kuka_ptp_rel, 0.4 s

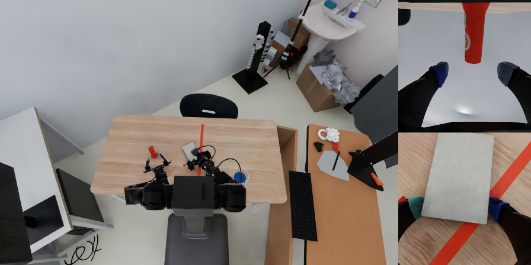R joints 28 8 -55 48 25 -1 -13, 335 21 21, 56 42 -71, 61 -79 1, 84. L joints -18 -42 76 75 77 -38 63, 301 264 102, 91 39 -16, -39 92 -1, 70. Camera -163 -38 1292, 47 3 -88, 2 -100 -2

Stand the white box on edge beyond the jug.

R: PTP_REL {A1 -0.09, A2 0.23, A3 -0.02, A4 0.06, A5 0.06, A6 0.09, A7 0.20}
R: GRIP(43.9)
L: GRIP(70.4)
